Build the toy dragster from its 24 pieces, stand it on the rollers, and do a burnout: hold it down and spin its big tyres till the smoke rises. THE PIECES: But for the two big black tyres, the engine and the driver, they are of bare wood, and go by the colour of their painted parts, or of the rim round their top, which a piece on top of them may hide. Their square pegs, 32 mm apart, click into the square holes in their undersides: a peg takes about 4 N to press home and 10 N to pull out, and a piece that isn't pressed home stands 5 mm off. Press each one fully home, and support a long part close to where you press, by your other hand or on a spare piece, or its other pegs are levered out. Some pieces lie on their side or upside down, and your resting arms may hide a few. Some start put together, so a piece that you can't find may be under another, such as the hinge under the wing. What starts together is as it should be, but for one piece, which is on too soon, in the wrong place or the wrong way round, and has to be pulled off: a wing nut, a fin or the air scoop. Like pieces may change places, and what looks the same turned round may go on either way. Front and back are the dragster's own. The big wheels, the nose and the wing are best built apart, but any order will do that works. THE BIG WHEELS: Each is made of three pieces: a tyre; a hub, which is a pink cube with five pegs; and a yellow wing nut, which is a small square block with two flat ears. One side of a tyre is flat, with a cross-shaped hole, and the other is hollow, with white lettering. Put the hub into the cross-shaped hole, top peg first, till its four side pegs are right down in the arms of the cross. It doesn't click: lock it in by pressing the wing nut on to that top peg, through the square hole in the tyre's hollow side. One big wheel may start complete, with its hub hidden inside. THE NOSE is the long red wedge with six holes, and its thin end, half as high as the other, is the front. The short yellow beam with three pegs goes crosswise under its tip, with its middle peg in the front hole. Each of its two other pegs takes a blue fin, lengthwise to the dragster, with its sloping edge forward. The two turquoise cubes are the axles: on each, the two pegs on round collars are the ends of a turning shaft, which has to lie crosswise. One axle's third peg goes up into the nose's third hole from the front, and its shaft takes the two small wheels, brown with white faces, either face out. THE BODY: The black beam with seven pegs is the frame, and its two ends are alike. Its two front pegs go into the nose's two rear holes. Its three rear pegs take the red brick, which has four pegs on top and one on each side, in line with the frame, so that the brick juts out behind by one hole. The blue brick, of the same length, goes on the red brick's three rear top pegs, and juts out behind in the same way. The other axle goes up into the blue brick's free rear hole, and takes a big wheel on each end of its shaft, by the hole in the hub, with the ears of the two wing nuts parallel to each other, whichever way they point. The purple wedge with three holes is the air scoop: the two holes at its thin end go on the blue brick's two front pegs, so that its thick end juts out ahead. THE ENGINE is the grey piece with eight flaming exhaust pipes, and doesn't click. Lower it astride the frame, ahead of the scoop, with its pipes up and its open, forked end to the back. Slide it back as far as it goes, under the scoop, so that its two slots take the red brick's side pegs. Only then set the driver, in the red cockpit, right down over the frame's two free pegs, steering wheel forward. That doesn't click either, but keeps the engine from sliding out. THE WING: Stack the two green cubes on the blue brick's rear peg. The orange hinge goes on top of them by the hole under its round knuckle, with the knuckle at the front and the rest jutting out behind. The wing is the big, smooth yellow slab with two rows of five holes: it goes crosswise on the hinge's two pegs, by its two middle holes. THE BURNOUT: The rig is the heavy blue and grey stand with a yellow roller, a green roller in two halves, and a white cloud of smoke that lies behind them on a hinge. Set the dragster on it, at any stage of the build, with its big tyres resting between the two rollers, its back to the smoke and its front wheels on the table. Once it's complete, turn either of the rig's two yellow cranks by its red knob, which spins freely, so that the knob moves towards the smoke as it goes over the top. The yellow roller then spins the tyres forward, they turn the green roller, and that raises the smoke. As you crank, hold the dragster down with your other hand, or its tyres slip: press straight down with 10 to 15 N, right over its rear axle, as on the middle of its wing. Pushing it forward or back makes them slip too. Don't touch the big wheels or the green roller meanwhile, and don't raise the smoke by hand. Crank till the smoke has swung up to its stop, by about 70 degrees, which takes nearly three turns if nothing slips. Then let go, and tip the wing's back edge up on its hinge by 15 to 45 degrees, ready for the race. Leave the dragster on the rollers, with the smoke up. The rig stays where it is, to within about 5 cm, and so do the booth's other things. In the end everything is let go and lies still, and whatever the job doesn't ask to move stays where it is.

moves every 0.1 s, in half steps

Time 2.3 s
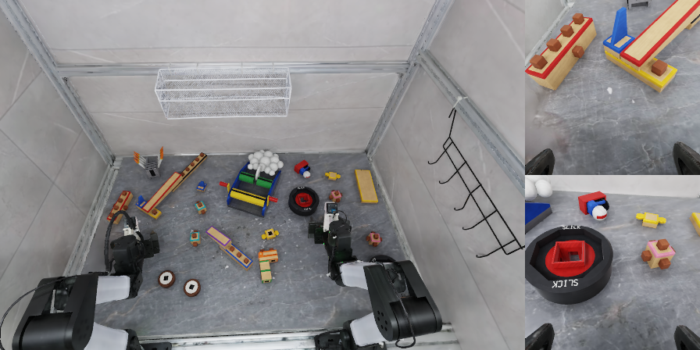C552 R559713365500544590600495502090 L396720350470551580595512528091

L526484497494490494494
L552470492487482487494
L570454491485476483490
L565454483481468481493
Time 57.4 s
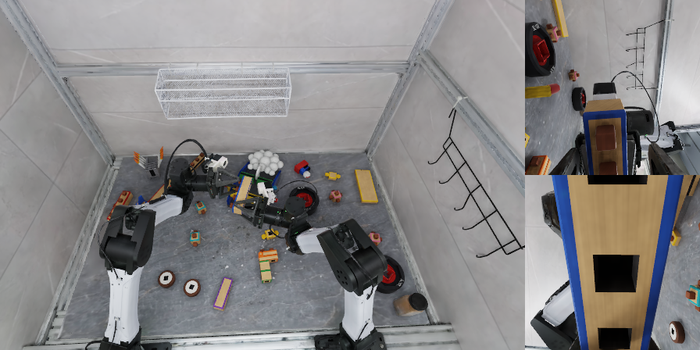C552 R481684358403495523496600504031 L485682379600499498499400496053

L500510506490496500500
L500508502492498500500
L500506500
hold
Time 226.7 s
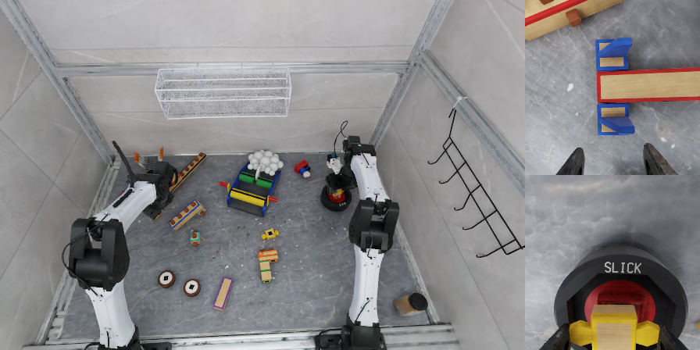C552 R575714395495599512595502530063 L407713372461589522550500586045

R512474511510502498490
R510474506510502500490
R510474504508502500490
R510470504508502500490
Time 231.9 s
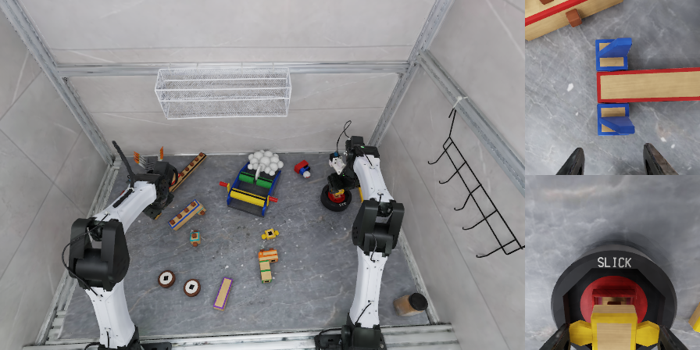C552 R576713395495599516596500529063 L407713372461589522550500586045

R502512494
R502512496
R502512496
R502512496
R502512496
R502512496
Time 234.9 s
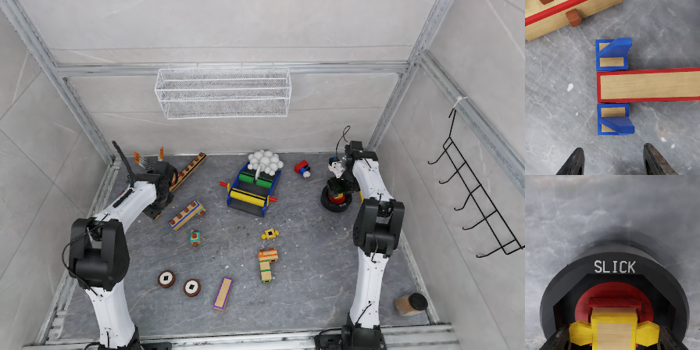C552 R576718393495599515596501528063 L407713372461589522550500586045

R496526496494500500490
R496500510502498500490
R497478520510498500490
R497478520510500500490
R495480518510498498490
R495486514506498498490
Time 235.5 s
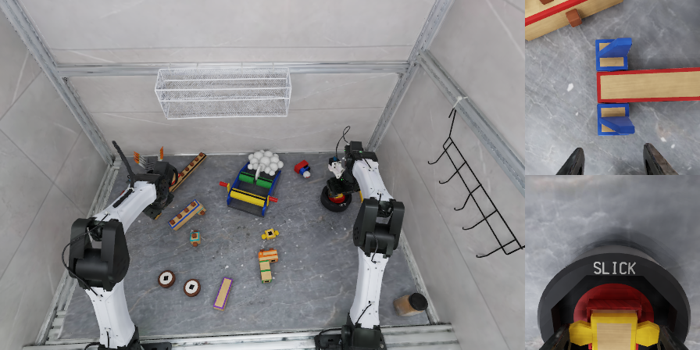C552 R576718394494599516596501528063 L407713372461589522550500586045

R496492510
R498498504500500500490
R498500504
R498500504
R496500504
R496500504
R496500504
R496500504
R496500504
R498500504
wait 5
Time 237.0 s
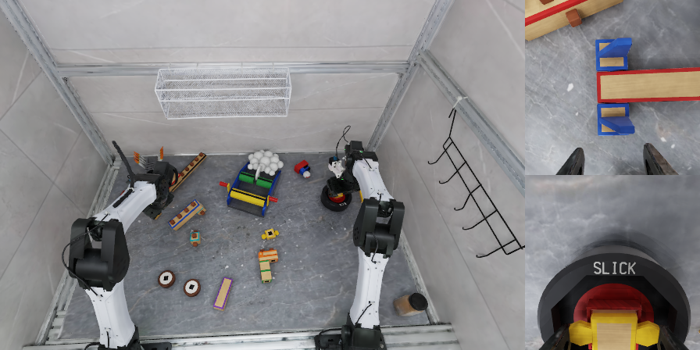C552 R576717394495598517596500529063 L407713372461589522550500586045

hold
R500504500
R500506500
R500508498
R500506498
R500508500
R500508500
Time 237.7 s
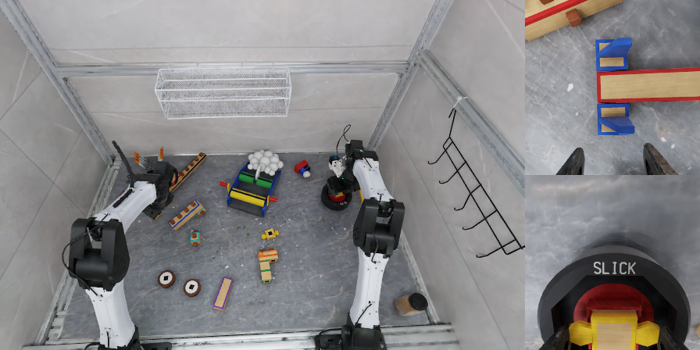C552 R576716395495598517596500529063 L407713372461589522550500586045

R500508500498500500516 L510494496496508498500
R500508500498500500516 L522488493494518494500
R500508500498500500514 L535482490492526492500
R500512496 L545474488491532488500
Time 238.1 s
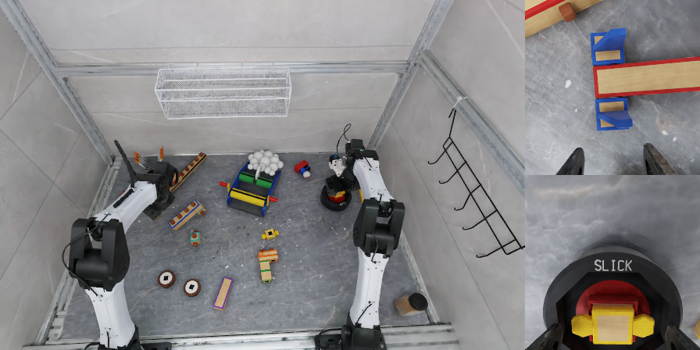C552 R576716395495598518596500529077 L409714372464591522555502583045

R501490482492500500500 L557462485491540488500
R501466470488498499500 L563452485491546488500
R501444468490498500500 L569444487493552488500
R501434468492496500500 L573444487493554488500
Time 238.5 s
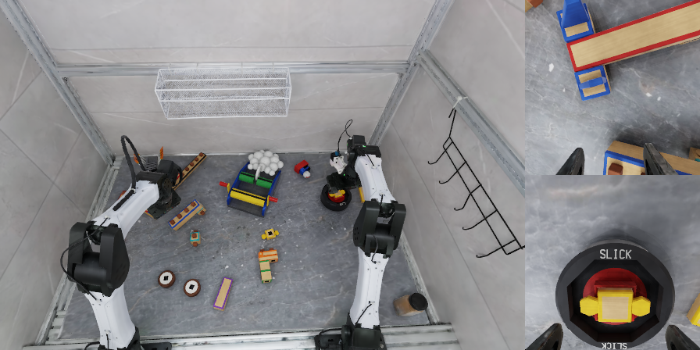C552 R576710394494598517596501529077 L417709370473594523572503570045

R503462478496498500500 L571448485493556488500
R502484492500500500500 L571450485493556488500
R502498496 L571454483495558488500
R502498498 L571454485497558488500
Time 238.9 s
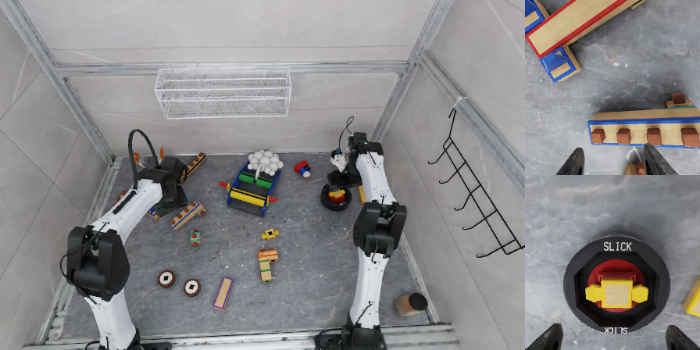C552 R576707393494599516596501529077 L427705368484596524587502549045

R502498498 L571456483497558488505
R502498498 L571456485499558488505
R502498498 L571458485499558488500
R502498498 L571460485501558488500
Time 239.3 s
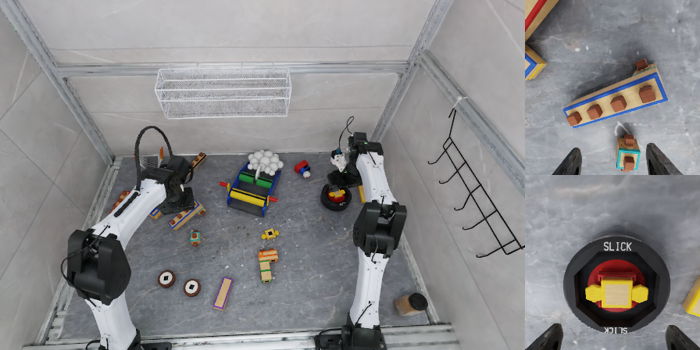C552 R576707393494599516596501529077 L436701366495597524597500524049

R502498498 L573462487503558488500
R502498498 L573464485503558486500
R502498498 L573468489507558486500
R502498498 L572470493509558484500
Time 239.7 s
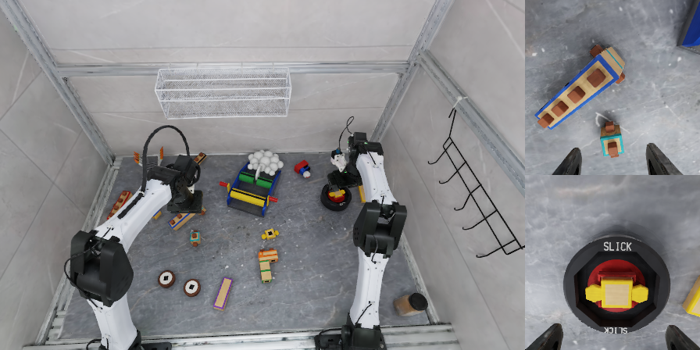C552 R576707393494599516596501529077 L446700364505597522600496498049

R502498498 L576474499511558484500
L580476506513558483500
R500498496 L584478510517558483500
R500498496 L583482514517558483500
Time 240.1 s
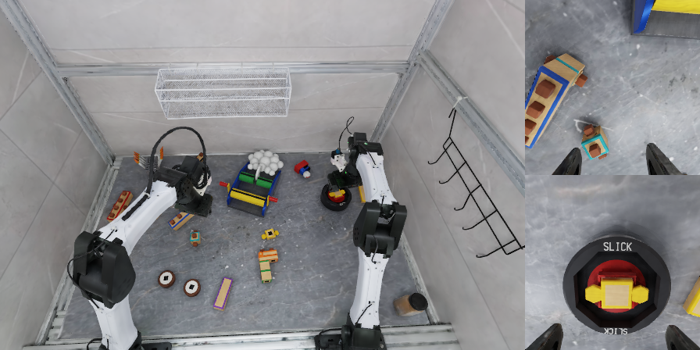C552 R576707393494599516596501529077 L455699362515596522595492472049

R502496498 L584486510517558483505
R502494500 L582490508515558483505
R502494500 L582498504513558483500
R502494500 L582506500511558482500
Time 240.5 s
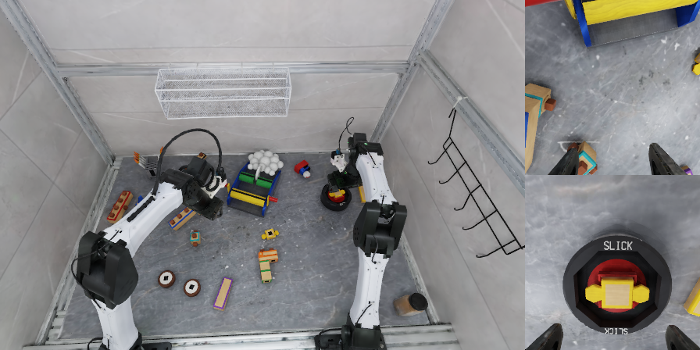C552 R576707393494599516596501529077 L465698361525595521584489447054

R500494500 L580514496511558482500
R502494500 L580518494511558482500
R500494500 L580522492511558482500
R502494500 L579528490511558482500
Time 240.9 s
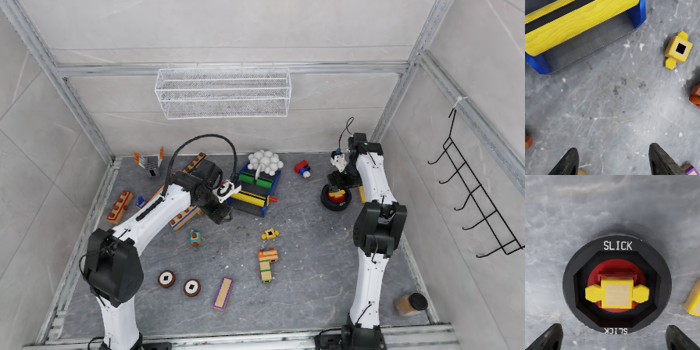C552 R576707393494599516596501529077 L474701360535592516567488427054

R500494500 L579532488511558480500
R500494500 L579532488513558481500
R500494500 L581532490513558479500
R500494500 L583532490515558477500
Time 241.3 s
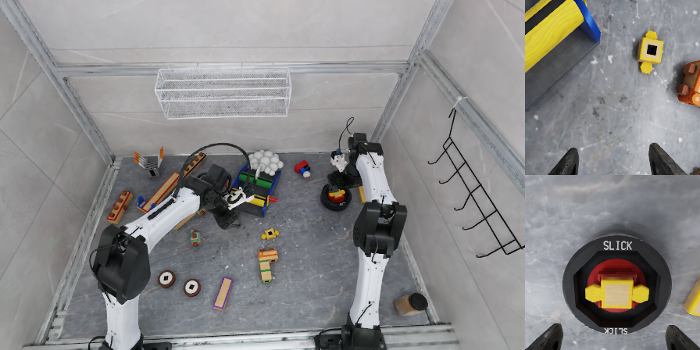C552 R576707393494599516596501529077 L483705357543590511546489412054

R500494500 L581534490515558477500
R500494500 L581534488515556475500
L576530491515552477500
L572526493515548479500
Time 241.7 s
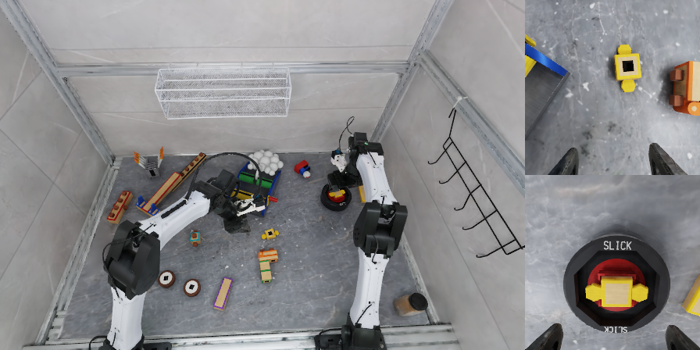C552 R576707393494599516596501529077 L492711356550587504523492403054

L562522497513538481500
L554514500513532483500
L550510504511526484500
L548508504509522484500
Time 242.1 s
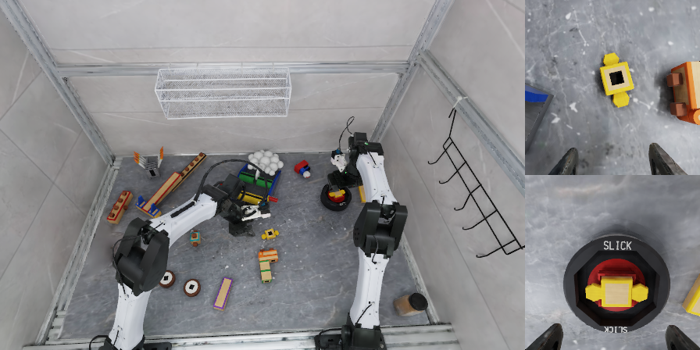C552 R576707393494599516596501529077 L496716355552585501510495401054

L542506502507516484500
L538506502505512486500
L534506502503510486500
L534512500501510488500
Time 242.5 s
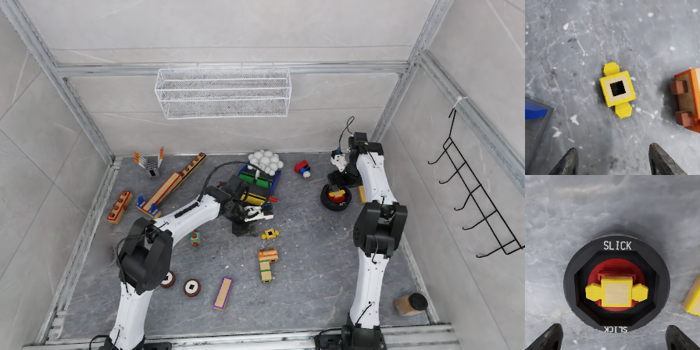C552 R576707393494598516596501529077 L499717355553585502507498400054

L530512497499508488500
L532510497499508488500
L532508499501506488500
L530506499501506488500
